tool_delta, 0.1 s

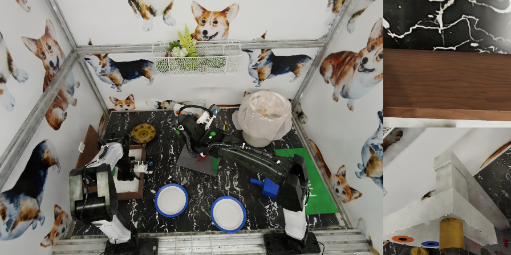R 14 595 527, 5 39 92, 79 55 -28, 49. L -284 831 397, -1 100 -1, 12 -1 -99, 19. Camera 894, -1 77 63, 100 1 0

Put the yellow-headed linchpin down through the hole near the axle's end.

R489505493499496496501 L501499496502501500481
